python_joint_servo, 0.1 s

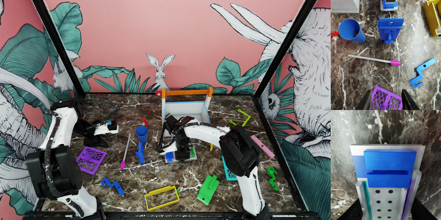R joints 42 122 90 -57 1 -55, 298 -40 33, 1 -1 -100, 99 11 1, 66. L joints 15 93 80 -82 29 101, 279 290 183, 4 -50 -87, -100 -8 0, 41. Camera -136 48 887, 64 -1 -76, 0 -100 1
right.servo_j([0.731, 2.134, 1.563, -0.997, 0.021, -0.954])
right.gripper.move(0.066)
left.servo_j([0.259, 1.620, 1.403, -1.435, 0.514, 1.766])
left.gripper.move(0.041)

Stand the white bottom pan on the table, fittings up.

right.servo_j([0.736, 2.140, 1.573, -0.999, 0.024, -0.950])
right.gripper.move(0.052)
